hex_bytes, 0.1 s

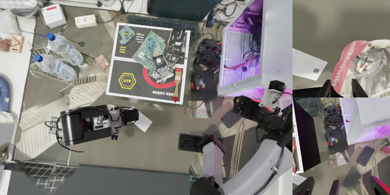R 394 620 44, 11 88 47, 95 5 -31, 92. L -148 947 -14, -12 99 1, -98 -12 13, 35. Camera 1028, 1 99 10, 100 -1 0

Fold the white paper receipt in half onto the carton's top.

77686585D7F080D83500081079F7DC80B7F783F9AD
